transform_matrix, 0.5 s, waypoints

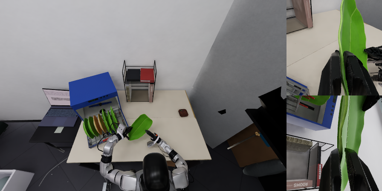R 335 19 161, 52 78 36, -58 0 82, 9. L 335 141 232, 67 -71 -23, -70 -70 13, 6. Camera -46 71 1051, 65 -3 -76, -4 -100 1
right matrix: -0.634 -0.576 0.516 0.335 0.630 0.003 0.777 0.019 -0.449 0.818 0.360 0.161; gripper: 0.009
left matrix: 0.255 -0.702 0.665 0.335 -0.080 -0.701 -0.709 0.141 0.964 0.128 -0.235 0.232; gripper: 0.006

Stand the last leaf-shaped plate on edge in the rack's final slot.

right matrix: -0.637 -0.576 0.512 0.312 0.626 0.001 0.780 -0.013 -0.450 0.818 0.360 0.140; gripper: 0.024
left matrix: 0.252 -0.644 0.723 0.350 -0.056 -0.755 -0.653 0.145 0.966 0.124 -0.226 0.236; gripper: 0.000
